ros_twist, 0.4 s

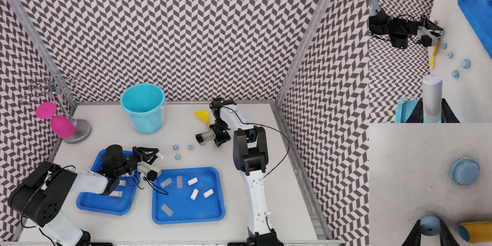R 461 -213 19, -2 1 -100, 95 31 -2, 24. L 344 66 121, 56 -79 -24, -27 10 -96, 22. Camera -124 -63 881, 64 1 -77, 0 -100 -1

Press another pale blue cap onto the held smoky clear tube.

right_twist: {linear: {x: -0.050, y: 0.127, z: 0.090}, angular: {x: 0.86, y: -0.18, z: -0.53}}
right_gripper: {position: 0.019}
left_twist: {linear: {x: 0.000, y: 0.000, z: 0.000}, angular: {x: 0.00, y: 0.00, z: 0.00}}
left_gripper: {position: 0.017}
